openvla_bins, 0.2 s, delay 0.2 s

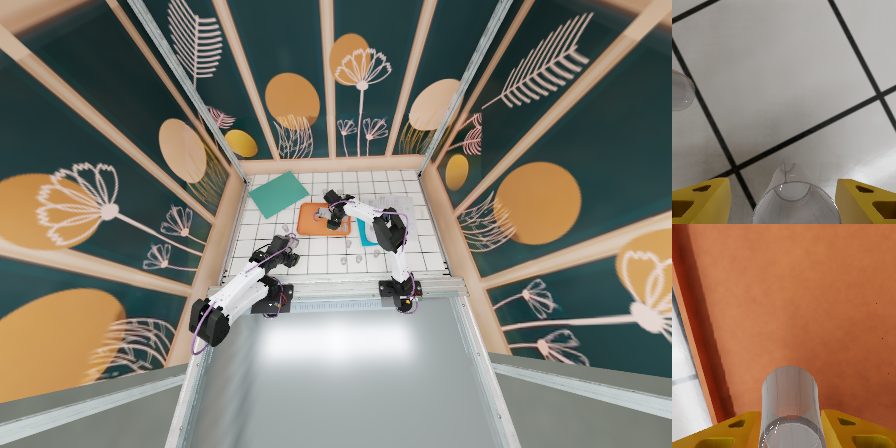R -25 1 1019, -31 40 87, 23 -85 47, 25. L -222 159 945, 22 8 97, 90 37 -23, 46. Camera 946, -2 -49 -87

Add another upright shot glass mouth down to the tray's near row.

128 128 128 128 128 128 30 128 128 128 128 128 128 126
